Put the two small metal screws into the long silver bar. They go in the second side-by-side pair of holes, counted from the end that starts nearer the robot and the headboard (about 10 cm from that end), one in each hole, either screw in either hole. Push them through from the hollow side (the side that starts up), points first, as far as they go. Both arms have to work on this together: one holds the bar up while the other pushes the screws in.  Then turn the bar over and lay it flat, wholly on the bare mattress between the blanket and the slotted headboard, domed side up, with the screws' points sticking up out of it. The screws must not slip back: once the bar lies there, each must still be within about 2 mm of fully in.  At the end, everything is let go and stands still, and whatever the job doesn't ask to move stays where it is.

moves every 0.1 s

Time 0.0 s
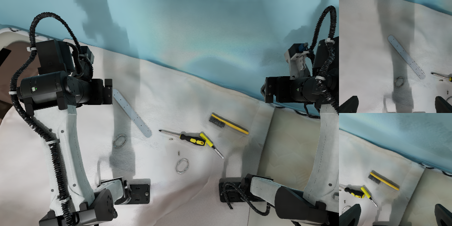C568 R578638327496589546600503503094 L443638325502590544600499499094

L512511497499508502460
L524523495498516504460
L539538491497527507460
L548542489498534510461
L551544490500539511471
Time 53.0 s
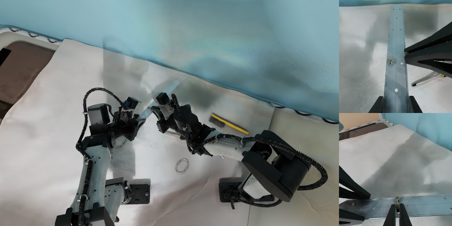C568 R479682332426534558565515575005 L471687322556562554577485438031

hold
hold
hold
hold
hold
R501502500497501501496
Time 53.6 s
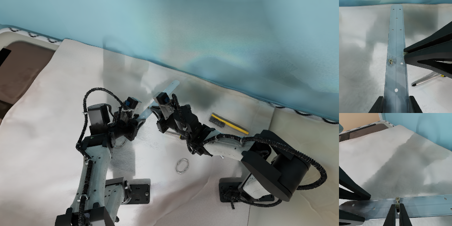C568 R479682332426534558565516574005 L471687322556562554577485438031

R501502500494502503496
R501505500494502503496
R501507500495502501496
R501510500496501499496
R501510500497501498496
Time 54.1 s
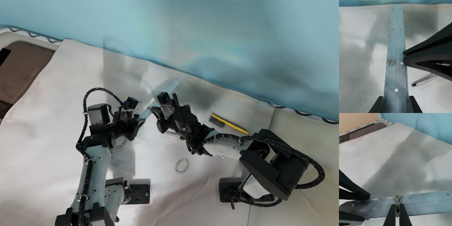C568 R479684332426535557566521572005 L471687322556562554577485438031

R501510499498500497496
R502512499498500496496
R503514498498499494496
R503514498498499494496
R504517497498499493496
R505519496498499491496
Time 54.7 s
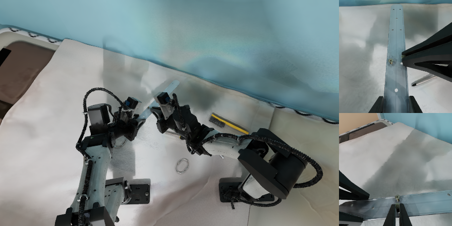C568 R479684332426535557566521572005 L471687322556562554577484438031

R505522496497499490496
R506524495496499489496
R507527494495499488496
R508528494495499488496
R508527494495499488496
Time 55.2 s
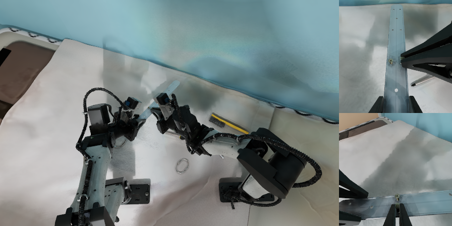C568 R479685332426536557565519573005 L471687321557562554577484438031

R509529493494499487496
R509531493494499487496
R510534492492499486496
R511536491491499485496
R512537491491499485496
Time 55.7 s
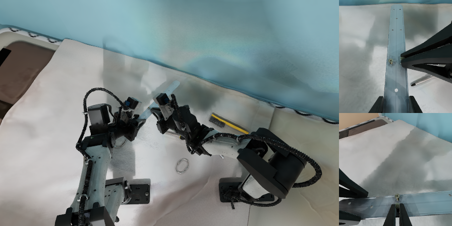C568 R479686332426536556565518574005 L471687321557562554577484438031

R512536491491500486496
R511535492491500486496
R511535492491500486496
R511535492491500486496
R511535492491500486496
R500500500500500500496
R500500500 L500499502
L500499502
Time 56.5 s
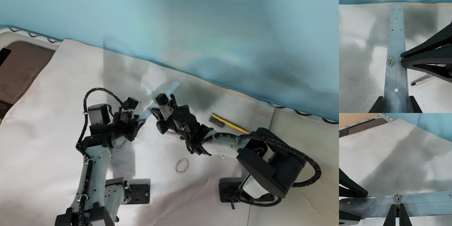C568 R479686332426537556565518574005 L471687321556563554577484438031

R501502499 L500499502
R501502499 L500498502
R501502499 L500498501
R501502499499500499514 L500499501
R501502499499500499512 L500499501
R501502499499500499510 L501499501
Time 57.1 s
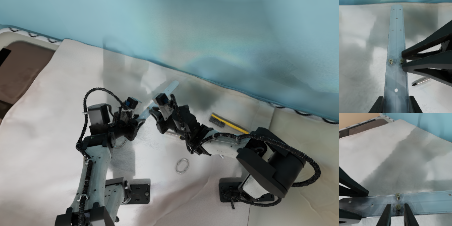C568 R479686332425536556564518574016 L471687322556563554577485438031

R502503499
R502503499
R502503499
R501495500500500501500
R501488500502500502500
R500482500503500504500
R500476500504500505500
R496477503503499499500
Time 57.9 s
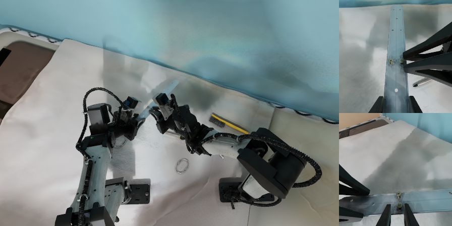C568 R479685332425536556564518574017 L470686322556562555577486438031

R493480506501498495500 L501501498
R492481507501498494500 L501502497
R491482507501498494500 L501502496
R491483507502497493500 L501502496
R490483508502497493500 L502503496
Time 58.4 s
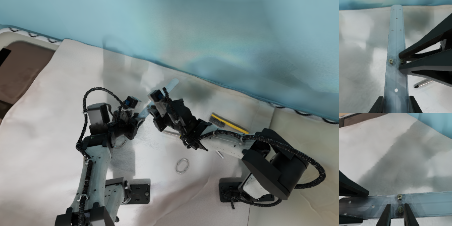C568 R477685333429547553565514575017 L470686323556562556577487438031

R489484508502497493500 L502503496
R490485508502497495500 L501503496
R490486508503498497500 L500503496
R491486507504498500500 L500503496
R491486507505499502500 L500503497
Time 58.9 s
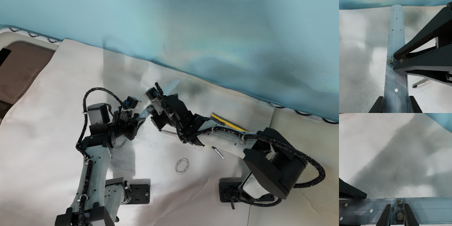C568 R477686333432554550564510576017 L471686322557562555577485438031

R491484507505499503500 L500502498
R491483507505499503500 L499502499
R491482507505499503500
R490482507505499504500
R491482507505499504500
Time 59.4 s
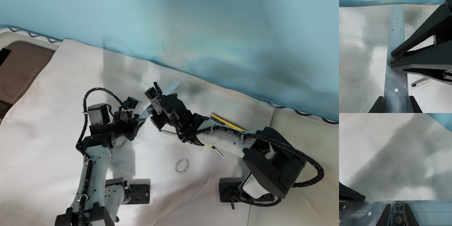C568 R476686334433555550564509576017 L471686322557562554577484438031

R492483506505499504500
R494486504504500504500
R496490503503500503500
R497492502503500503500
R497492503502500503500
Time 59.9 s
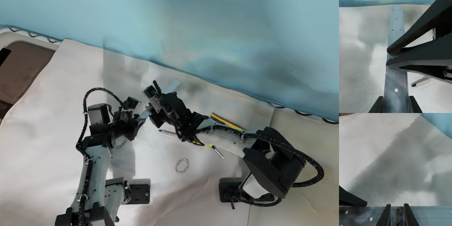C568 R475683335432553550563509577017 L471686322557562554577484438031

R498493502502500502500
R499495501
R499496500
R499497500
R500498500
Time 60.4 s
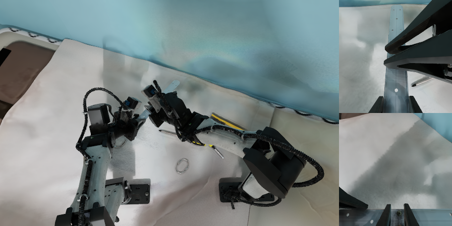C568 R475682335431551551563508577017 L471686322557562554577484438031

R500498501
hold
hold
hold
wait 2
R501501499500500500489
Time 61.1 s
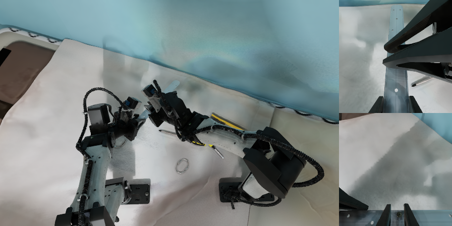C568 R474682335431551551563508577013 L471687322557562554577484438031

R502502499499500499489
R501505499
R501508499498500498500
R501511499498500498500
R501514499498500497500
R502517499497500496500
R502519498496500496500
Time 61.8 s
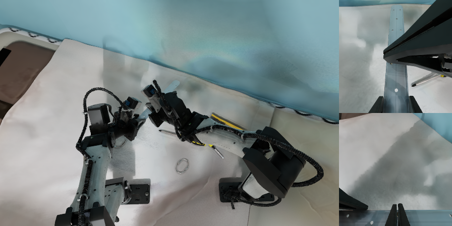C568 R474683335431551551563508577002 L471687322557562554577484438031

R502520498496501496500
R503521497496500495500
R504522497495501495500
R505523497495501494500
R505524496494500494500
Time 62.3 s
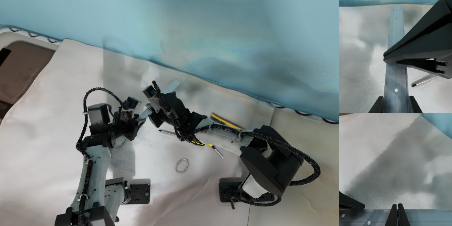C568 R474685336432553551564508577002 L471687322557562554577484438031

R506525496494500493500
R507525495494500493500
R507527493493500492500
R508529493492500492500
R508529493492500492500
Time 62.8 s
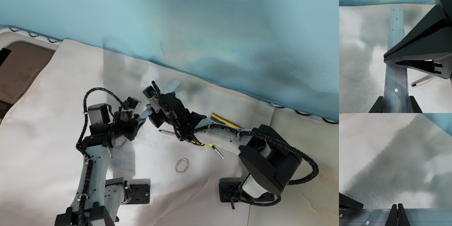C568 R475686335433554550564508577002 L471687322557562554577484438031

R509531492492500491500
R508530491492500491500
R510533491491500490500
R511535491491500490500
R512537490490500489500
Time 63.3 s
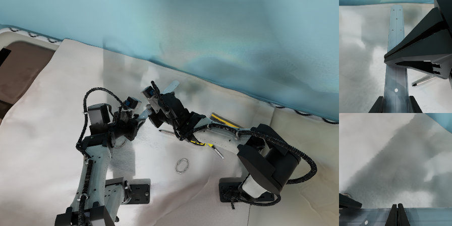C568 R474687336433555550564508577002 L471687322556563554577485438031

R513539488490500489500
R513539488490500489500
R513538488490500489500 L502498500
R513538488490500489500 L502498500
R513538488490500489500 L501498500
R513538489490500489500 L501498500
R513538489490500489500 L501499500
R513537488490500489500 L502498500
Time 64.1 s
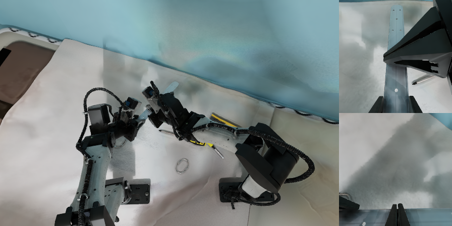C568 R474688336433556549563508577002 L470688321555564553578484439031

R500500500500500500500 L502496502
R500500500500500500500 L502494503503501499490
L502494503504501499490
R501502499 L502494503504501499490
R502497499 L502494503504501499490
R503492499 L502494503504501499490
R508486496498501501500 L502494503503501499490
R513481492496501503500 L502495502
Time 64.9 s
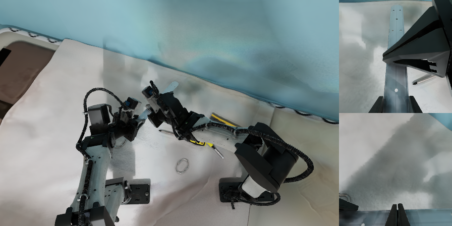C568 R474688336434556550564508576002 L471687321556563554577484439031

R523478485492504508500 L508492500498499494490
R532476480488506513500 L512489498493496489490
R543478475482509520526 L517486495485492483490
R548479475479511525526 L522483493479489478490
R550478479477512529514 L525479493476487475490
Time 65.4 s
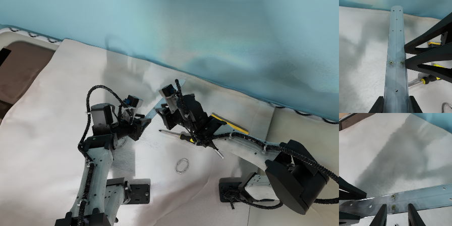C568 R489681331431551550569530566027 L478682320566555551574465443031

R551479484476513530500 L526473494474486473490
R547470490477512533500 L526475493472486472490
R544459493480511536500 L526481492469485472490
R543457493481510536500 L525483493467485472490
R543460491481509535500 L525483494468485472490
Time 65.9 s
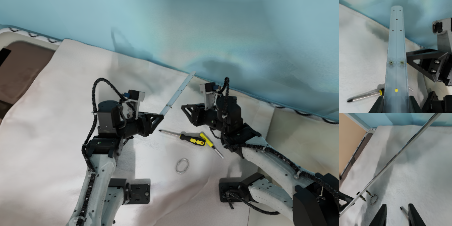C568 R513675331427541555564568535027 L490668317579540546558428462031

R542462489480508535500 L524486495467484472490
R543464488480508534500 L523488496467484472490
R538468488480507534500 L523491497466483473490
R532471487480506534500 L521492500466482473490
R516476489480506534540 L519492505467480475490
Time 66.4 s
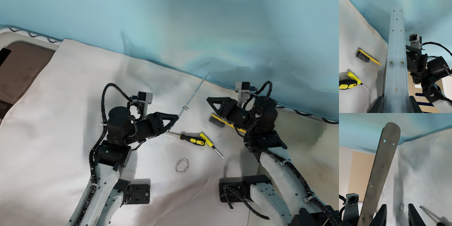C568 R532666332427527563536593502037 L504657311589522540527404492031

R504478492481506533540 L515493510469478476490
R490478496485506531538 L508496515474478482490
R484476501490508528518 L502500518479479487490
R483476502495507522509 L495506522485480494490
R488478505498507517500 L492512521489483498490
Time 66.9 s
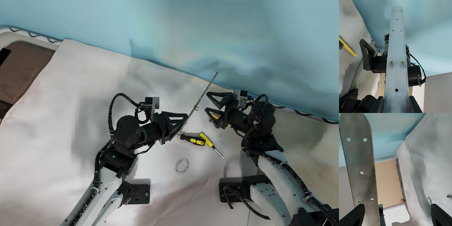C568 R529666331426521564506597475084 L510650309590511542505401515031

R497479505502506512500 L490516520492484501490
R500481503505504508500 L490518519494486503490
R500483501506502505500 L491518517494487504490
R499484499507501504500 L491518517495487505490
R498484499507500503500 L492517516495488504490
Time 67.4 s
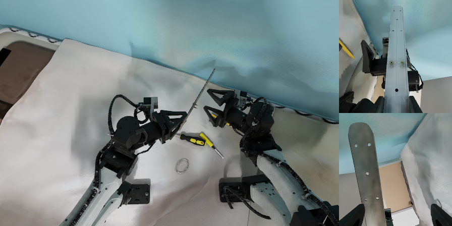C568 R529665333428519567498596471084 L510650311588511546503402518031

R498484498508500503500 L492516514496490504490
R498485498507500502500 L493514511496492504490
R499487498506500502500 L494508508497494503490
R500488499505500501500 L496505505498496502490
R500492499504500500500 L498503503
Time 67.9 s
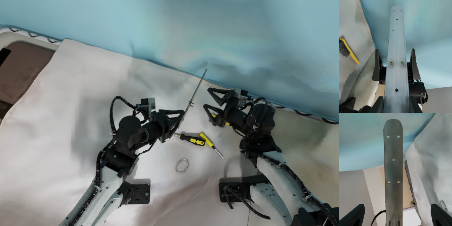C568 R528661333428513568496597477084 L508654313584515552504403522031

R500498499 L499500502
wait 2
L501497499
L501497499
L501497499
L501497499
L501497499
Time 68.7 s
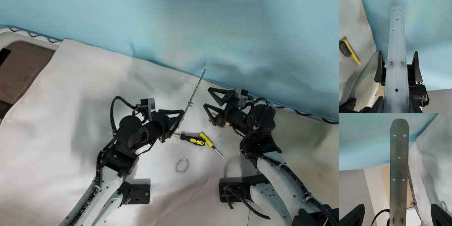C568 R528661333428512568496597478084 L508655314584516552505403523031

L500497500
L500497500
L500497500
L501497500
L500497500
L501497500
L500497500
R494500503 L501497500
R487500505 L500497500
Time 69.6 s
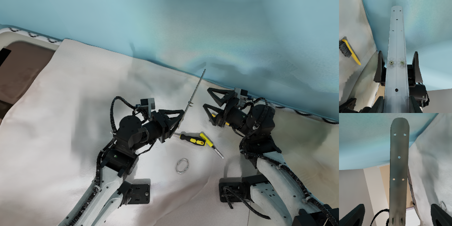C568 R527661332427513567497598478084 L508655314584516552505403523031

R481499509 L501497499
R481497513 L501497500
R485492516501502502500 L501497500
R488484517503503503500 L500498500
R490482517504503503500
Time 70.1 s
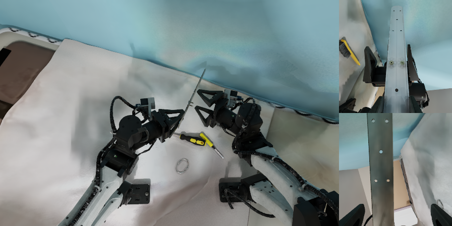C568 R520665333427518566500597474084 L508654314584516552505403522031

R490482515504503503500
R492484514504502503500
R492485513503502504500
R492486513503502504500
R493486512503502504491
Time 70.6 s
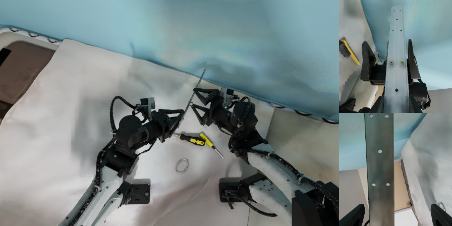C568 R517666335427517566500597475082 L508654314584516552505403522031

R496486511504501504491
R498485511504501504478
R498486509503501504483
R499488509503501503460
R499491508501501503460
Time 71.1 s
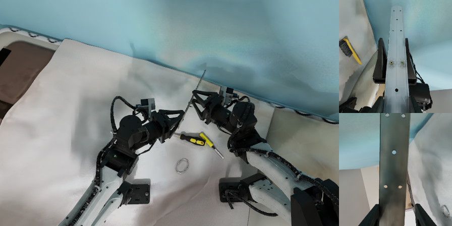C568 R517663336427513568498598479038 L508655313584518552505403524031

R498494507500501502460 L500497501
R498498506498500501469 L500495501503499499490
R499498506498500501469 L500495501503500499490
R498498506498500501469 L500495502503499499490
R499498506 L500495502
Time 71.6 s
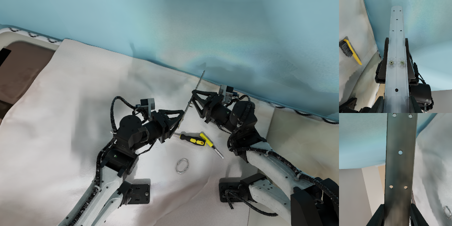C568 R517662337427513567498598480032 L508655314583517553505403524031

R499500504 L501496500
R501502502 L500498499
R501503501 L501498499
R501503501 L501499499
R500503500 L501499499
R500503500 L501499498
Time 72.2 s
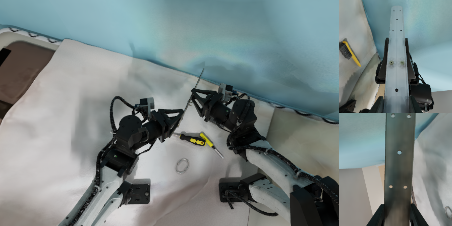C568 R516662337427512567497598479031 L507655314583517554505403523031

R501503500 L501499498
R501503500 L501499498
R501503500 L501499499
R500502500 L501499499
R500502500
R500502500 L501499499
R500502500
R500502500 L501499499
R500502500 L501499499
R500502500 L501498499
R500502500 L501499499
R500502500 L501499499
R500502500
R500503500
R501503500 L501499499500501500526
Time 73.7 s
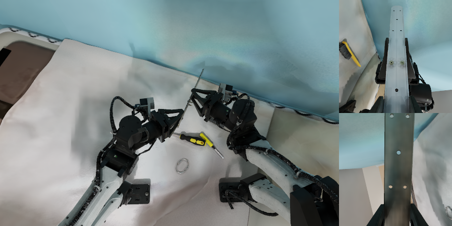C568 R516662337427513567497598478031 L507655314583516554505403522032

R501503500 L501499499500501500526
R500502500 L500499499500501500522
R500494500505500500490 L498507501496499501500
R500493500506500499490 L498507501496499501500
R501492500506500499490 L498507501496499501500
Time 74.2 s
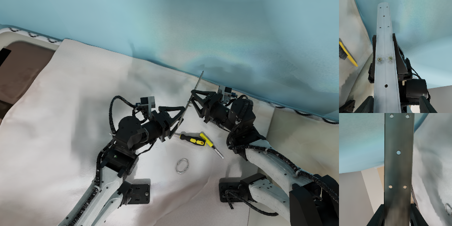C568 R516664337427516567496596472031 L508653314584513553504402518056

R507492497506500499490 L492506499496499501523
R513492495506500499490 L486506497496499501523
R527493488503501498490 L477506496495498501513
R537494482500501496490 L470513496493497503500
R550499473493502490490 L469519495491498504500
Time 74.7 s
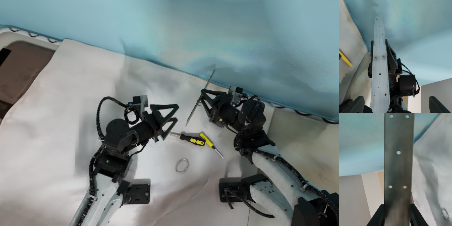C568 R527662337433517572499597476031 L502646312585506553500401511079

R556507468487502486490 L472524493489499505500
R561514463480502482490 L480527494487500505500
R561514461477502480490 L486527494487501504500
R559517457475501480490 L492525496487500503500
R557520452474500481490 L494522499488499503500
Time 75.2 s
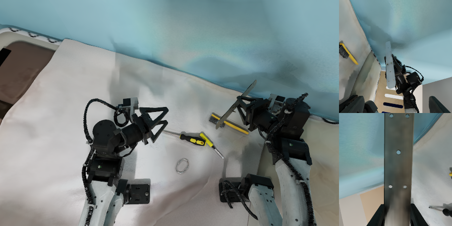C568 R559663329456548576517588455031 L495648310585508551502401512079

R555522451474499482490 L496521500489498503500
R553522452474499483490 L495520502489497503500
R551524455475499483490 L495519504489496503500
R553526457476500481490 L495518504489496502500
R556525459478502480490 L495516504491496502500
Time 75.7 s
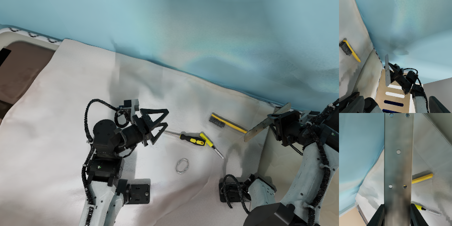C568 R587673314479578558530562428031 L495650309586511550503401516079

R560523463479503479490 L495511503493496502500
R563523466479505478490 L496509503495497501500
R566522468479506477490 L498505502497497501500
R570521470479507476490 L499502502
R577518473481508474490
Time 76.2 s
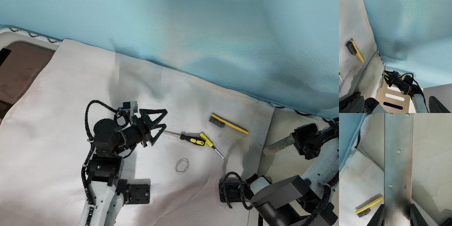C568 R611685301504594533535529411031 L494652310584515552504402521079

R581517476483509473490
R582516477484509472490
R571519481487508476490
R560523483491506481490
R544528486495504487490
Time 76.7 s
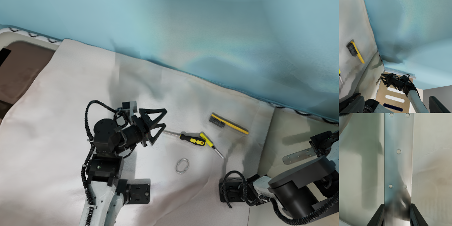C568 R636694292529595513532503405031 L494653310583515553504402521079

R532532488498503492490
R523525493500502494490
R518518497502501495490
R513508500502501495490
R508504500502501496490
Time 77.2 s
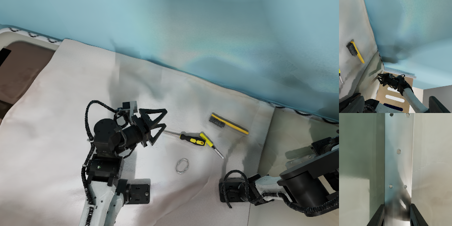C568 R642702289533594510531499405031 L494653310584515553504402521079

R504503500502501498490
R502503499
R501503499
R501504499
R500503499
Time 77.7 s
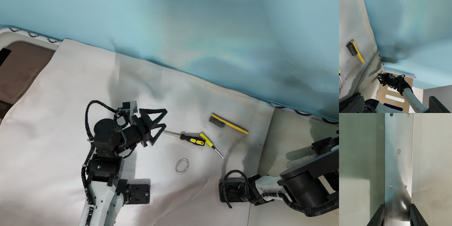C568 R643702289535593511532499405031 L494653310584515553504402521079

R500502500
hold
hold
hold
hold
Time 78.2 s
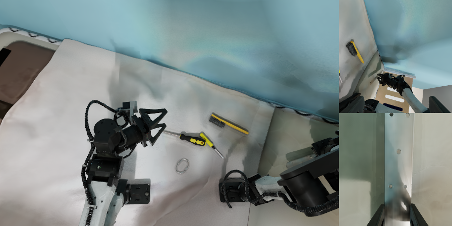C568 R643703289535593511531499405031 L494652310584515553504402521079

hold
R499503501
R499507500
R499507500
R500507500
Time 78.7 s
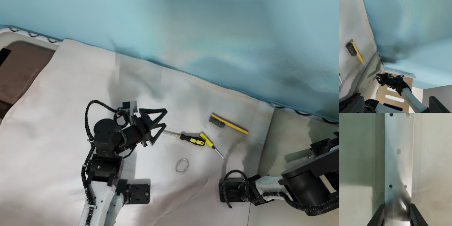C568 R643705289534593510530500405031 L494652310584515553504402521079

R501506501
R502505502
R501507501
R501507501
R501505501
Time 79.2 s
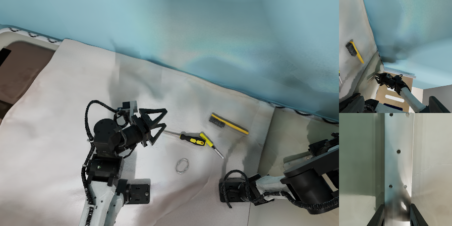C568 R643708289534593510530500405031 L494652310584515553504402521079

R501505501
R502505502
R501506501
R500507501
R500507501
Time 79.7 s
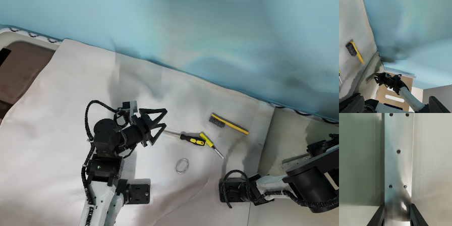C568 R643710289535593511530500405031 L494652310584515553504402521079

R501507501
R501507502
R500500500
hold
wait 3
R500500500500500500514
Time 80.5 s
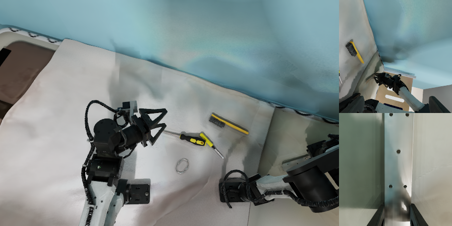C568 R643710289535593511530500405031 L494652310584515553504402521079

R500499501500499499508
R500496500500499499510
R499493501
R497485500500499500517
R496477500500499500516
